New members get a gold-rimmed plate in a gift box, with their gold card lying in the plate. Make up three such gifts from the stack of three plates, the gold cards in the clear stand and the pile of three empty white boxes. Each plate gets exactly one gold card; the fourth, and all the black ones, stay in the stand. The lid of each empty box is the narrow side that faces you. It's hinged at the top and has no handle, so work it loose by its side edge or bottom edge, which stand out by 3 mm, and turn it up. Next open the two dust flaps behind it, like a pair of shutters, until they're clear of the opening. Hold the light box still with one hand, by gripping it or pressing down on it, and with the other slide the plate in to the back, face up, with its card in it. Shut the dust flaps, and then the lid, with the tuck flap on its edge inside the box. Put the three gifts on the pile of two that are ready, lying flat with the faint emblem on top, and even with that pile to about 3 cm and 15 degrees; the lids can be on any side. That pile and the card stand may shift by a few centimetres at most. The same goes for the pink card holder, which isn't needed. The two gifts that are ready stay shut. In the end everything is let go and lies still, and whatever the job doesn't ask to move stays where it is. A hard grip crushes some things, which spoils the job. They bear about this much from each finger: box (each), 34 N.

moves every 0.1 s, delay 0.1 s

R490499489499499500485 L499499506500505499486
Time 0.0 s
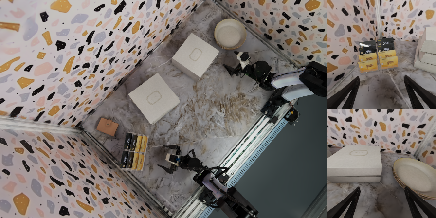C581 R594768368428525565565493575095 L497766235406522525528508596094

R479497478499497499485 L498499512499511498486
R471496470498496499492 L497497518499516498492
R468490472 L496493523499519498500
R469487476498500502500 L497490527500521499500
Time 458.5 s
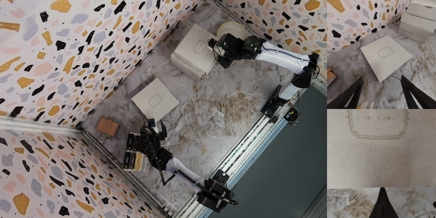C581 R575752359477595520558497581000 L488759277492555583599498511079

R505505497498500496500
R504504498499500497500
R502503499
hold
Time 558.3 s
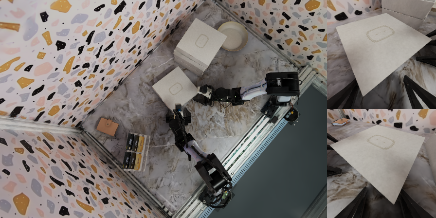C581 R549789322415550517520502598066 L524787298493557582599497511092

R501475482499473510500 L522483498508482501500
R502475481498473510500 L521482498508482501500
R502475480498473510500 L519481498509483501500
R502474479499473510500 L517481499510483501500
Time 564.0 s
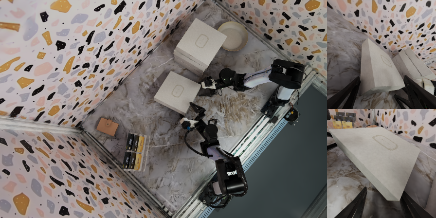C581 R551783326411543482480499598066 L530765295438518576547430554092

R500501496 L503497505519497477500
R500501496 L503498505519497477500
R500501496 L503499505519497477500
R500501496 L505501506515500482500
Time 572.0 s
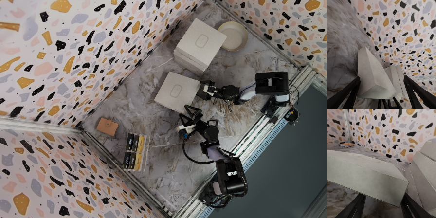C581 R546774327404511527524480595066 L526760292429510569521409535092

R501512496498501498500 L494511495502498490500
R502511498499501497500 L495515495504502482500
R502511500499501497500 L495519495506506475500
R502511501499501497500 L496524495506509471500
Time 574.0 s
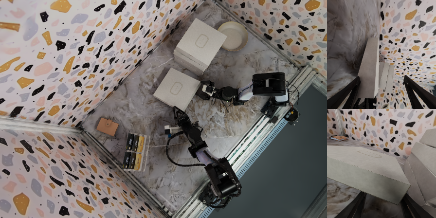C581 R547781330408518534530479593066 L518767296453522586476404511092

R495487484499492506500 L525523515497516488500
R495487483499491506500 L525523514496515488500
R494487483499491506500 L525523514496515488500
R494487483499491506500 L525523514496514488500
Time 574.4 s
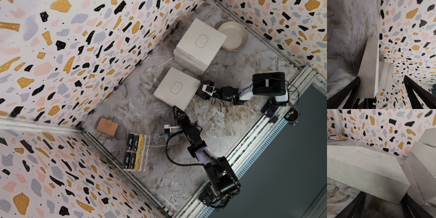C581 R547781330408518534531479593066 L518767296454521586475404511092

R494487483499491506500 L525523514496514488500
R494487483499491506500 L525523514496514488500
R494487483499491506500 L525523514496514488500
R494487483499491506500 L525523514496515488500
R494487483499491506500 L525523514496514488500
R494487483499491506500 L525523514496514488500
R494487483499491506500 L525523514496514488500
R494487483499491506500 L525523514496514488500
R494487483499491506500 L500500500500500500500
R494487483499491506500
R494487483499491506500
R495487484499492505500 L502502501
R495489485499492505500 L503504501
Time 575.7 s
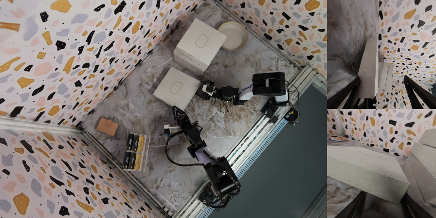C581 R547780330407517533530480593066 L517766296452520586477403510092

R495489485499492504500 L504505502499502497500
R495489486500492504500 L504505502499502497500
R496490486500493504500 L505505502499502497500
R496490486500493504500 L505505502499503497500
R496490486500493504500 L505505502499503497500
R496490486500493504500 L505505502499503497500
R496490486500493504500 L511511505498506494500
R496490486500493504500 L516515507498509492500
R496490486500493504500 L520518509497511490500
R496490486500493504500 L520518509497511490500
R496490486500493504500 L523521510497512489500
R496490486500493504500 L525523511496514487500
R496490486500493504500 L527525512496515487500
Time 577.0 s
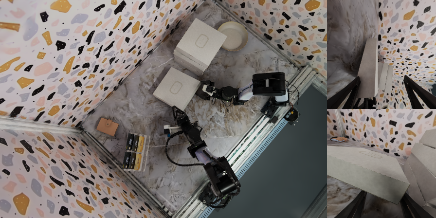C581 R547780329407517533530481593066 L517766295452520585477403509092

R496490486500493504500 L529527513495516486500
R496490486500493504500 L531528514495517486500
R496490486500492504500 L533529515495518485500
R495490485500492504500 L534530516495518485500
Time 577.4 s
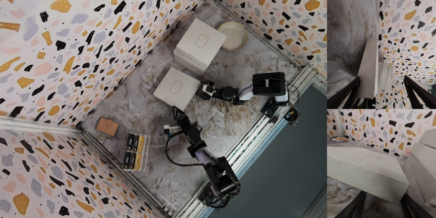C581 R547780330407517534530481593066 L517766295453520586475404509092

R495490485500492504500 L534530515495518485500
R495489485500492504500 L533530515494518486500
R495489485500492504500 L533529515494518486500
R495489485500492504500 L533529515494518486500
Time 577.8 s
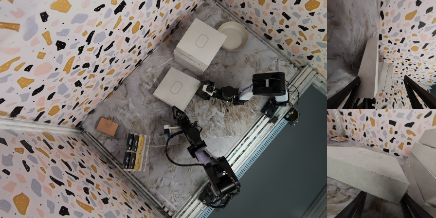C581 R547780330407517534530480593066 L517766296453521586474404509092

R495489485500492504500 L533530515494518486500
R495489485500492504500 L533529515494518486500
R495489485500492504500 L533529515494518487500
R495489485500492504500 L533529515494518487500
R495489485500492504500 L533529515494518487500
R495489485500492504500 L533529515494518487500
R495489485500492504500 L533529515494518487500
R495489485500492504500 L533529515494518487500
R495489485500492504500 L533529515494518487500
R494489485500492504500 L533529515494518487500
R494489485500492504500 L533529515494518487500
R494489485500492504500 L500500500500500500500
R494489485500492505500
R494489485500492504500 L502501501
R495489485500492504500 L502502501
R495490485500492504500 L503503501
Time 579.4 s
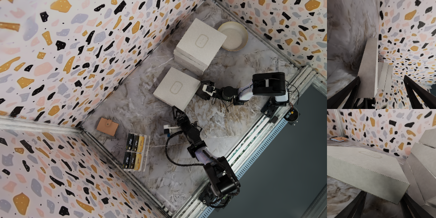C581 R547780329407517534530480593066 L517766296453520586475404509092

R495489485500492504500 L503503501
R495489486500492504500 L503503501
R495490486500492504500 L503503502
R495490486500492504500 L503503501
R495490486500493504500 L503503502
R495490486500493504500 L503503502
R495490486500493504500 L504503502
R495490486500493504500 L502503501500501498500
R495490486500493504500 L500503500499500498500
R495490486500493504500 L499503499499498499500
R495490487500493504500 L497504498499497499500
R495490488500493504500 L496504497499497499500
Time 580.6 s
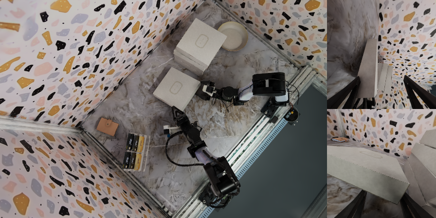C581 R547780328407516532529481594066 L516766295450520584476403508092

R496490490500494504500 L496504497499497499500
R497491492500495503500 L496505497499496498500
R497492493500496503500 L495506496498495498500
R497493493500496503500 L493506495498494498500
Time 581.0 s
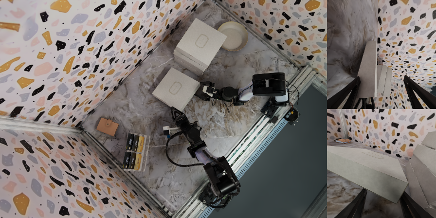C581 R547779327406516530527481595066 L514765294447519583477403507092

R497493494500497503500 L492506494498493498500
R498494496500498502500 L493510497497495498500
R499496497 L495514499496497498500
R499497499 L496518502495499498500
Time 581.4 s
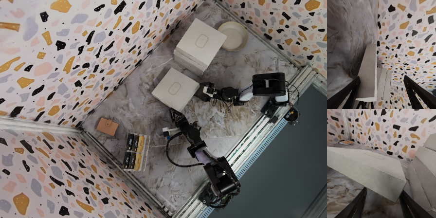C581 R546778326405514527525482595066 L513765293443519580478403507092

R499497500 L496521504494500498500
R499497501 L495525506493500497500
R499498501 L494528507493501497500
R499497501 L494529507493501496500
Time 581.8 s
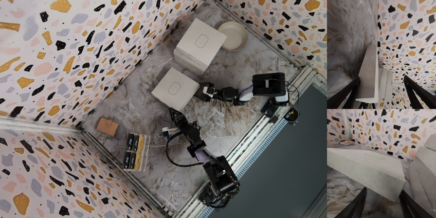C581 R546778326405514527524482595066 L512767294443520580479403509092

R499497501 L495528506493501496500
R499498501 L496527505493502496500
R500498501 L498528505493502496500
R500498501 L498530504492502496500
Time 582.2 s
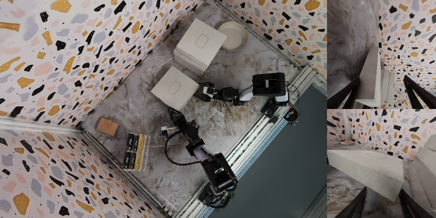C581 R546778326405514527524481595066 L510769295442521579480403510092

R500498501 L499532504492503495500
R500498501 L500530504492503495500
R500498502 L501528503493503495500
R500498503 L502525503493503495500
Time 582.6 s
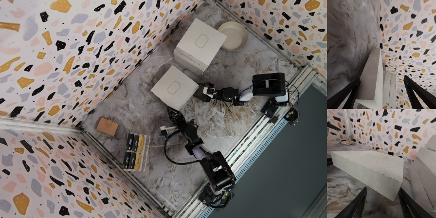C581 R546778325404514526523481595066 L510770295442522579480403512092

R500498503 L503525503494503495500
R500498503 L503525503494503495500
R500499503 L503525503494503494500
R500501503 L502520502495503495500
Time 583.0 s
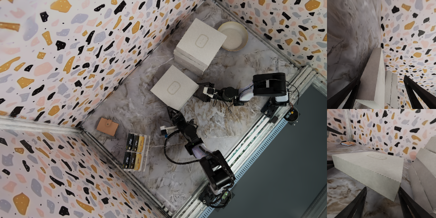C581 R546777325404512526523482596066 L510774296444525579479403515092

R501504503 L501512501497501496500
R502505503 L499505499
R502505503 L498502499
R502506503 L498501499
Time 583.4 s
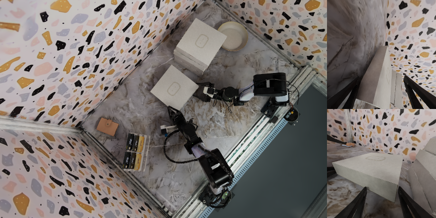C581 R545776325404512526523482596066 L511777296446529579476405518092

R501505503 L498500499
R502505503 L498499499
R502505503 L498499499
R501505503 L498499499
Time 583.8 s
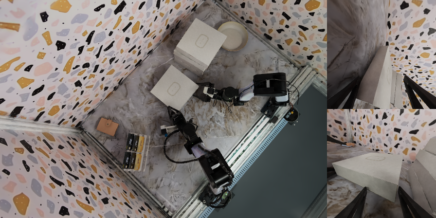C581 R546776325404512526524482596066 L511777296446529579475405518092

R501505502 L498499499
R501505502 L498499499
R501505502 L498499499
R501505502 L498499499
R500508503500501497500 L498499499
R500511503500501495500 L499499499
R498512503499502495500
R497512503498502495500
R497512503496502495500
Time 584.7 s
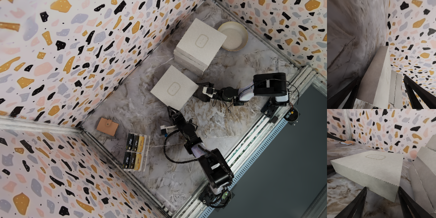C581 R545778325405516527524483596066 L510777296446529579475405518092

R498513503494503495500
R498513504494503495500
R497511504493503496500
R497510503493503497500
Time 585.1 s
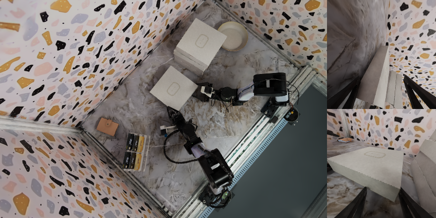C581 R545782326406522527525488596066 L510777296445529579475405518092

R496508504493504498500
R496507504493504498500
R496506504493504498500
R496506503494504499500
